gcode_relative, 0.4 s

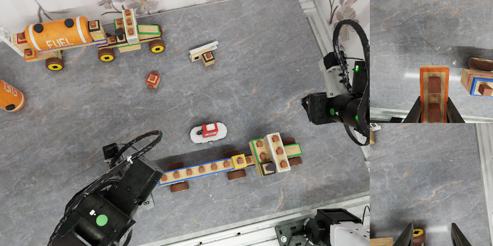R 309 -353 156, 50 -4 -87, -7 -100 0, 49. L 200 125 124, 23 0 -97, 9 -100 2, 31. Camera 162 7 759, 26 -6 -96, -22 -98 0

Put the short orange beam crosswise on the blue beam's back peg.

T1 G91 G1 X0.0 Y0.0 Z0.0 A0.0 B0.0 C0.0 S49.5
T2 G91 G1 X7.1 Y-45.9 Z13.9 A-0.1 B-0.6 C-3.9 S0.0
